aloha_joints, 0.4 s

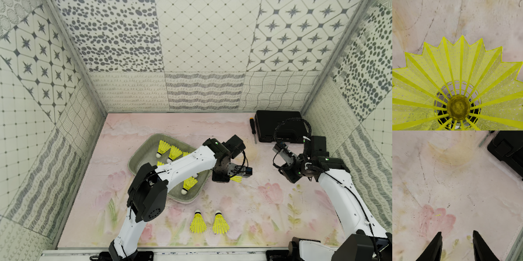R joints -7 70 56 -48 -12 -40, 297 -305 147, 47 15 -87, 56 -82 16, 37. L joints -53 121 108 -62 -2 47, 293 -65 101, 16 -19 -97, -97 14 -19, 24. Camera -104 49 878, 64 0 -77, -1 -100 0
[-0.920, 2.118, 1.885, -1.076, -0.039, 0.818, 0.26, -0.122, 1.215, 0.979, -0.844, -0.218, -0.704, 0.40]

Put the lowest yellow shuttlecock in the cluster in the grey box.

[-0.921, 2.090, 1.865, -1.066, -0.026, 0.805, 0.19, -0.122, 1.215, 0.979, -0.844, -0.218, -0.704, 0.40]
